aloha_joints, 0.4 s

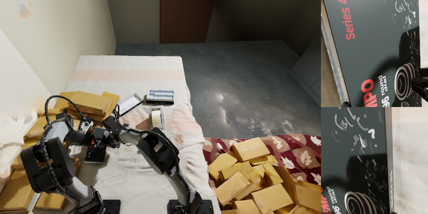R joints 50 125 88 -19 -19 60, 299 232 41, 9 62 -78, -5 -78 -62, 28. L joints 28 96 63 -53 20 34, 295 301 64, 22 -27 -94, -14 -96 25, 48. Camera -94 -64 849, 63 -1 -78, 0 -100 1
[0.485, 1.677, 1.103, -0.924, 0.349, 0.589, 0.52, 0.872, 2.177, 1.527, -0.331, -0.338, 1.052, 0.30]

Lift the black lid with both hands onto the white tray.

[0.505, 1.688, 1.108, -0.926, 0.327, 0.609, 0.52, 0.889, 2.185, 1.546, -0.327, -0.357, 1.049, 0.30]
